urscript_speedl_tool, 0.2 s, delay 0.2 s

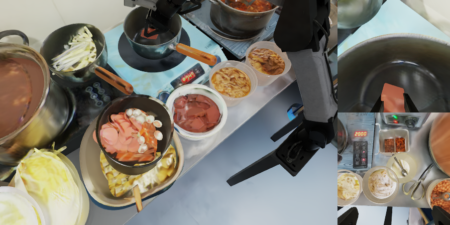R 615 277 721, -31 89 34, 76 1 66, 92. L -65 454 521, -57 82 5, 12 2 99, 22. Camera 591, 0 89 45, 100 0 0

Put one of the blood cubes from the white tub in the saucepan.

speedl(in_tool([0.000, 0.000, 0.000, 0.00, 0.00, 0.00]), a=5) # right
rq_move(0) # right
speedl(in_tool([-0.001, 0.006, 0.027, 0.00, 0.00, 0.00]), a=5) # left
rq_move(199) # left
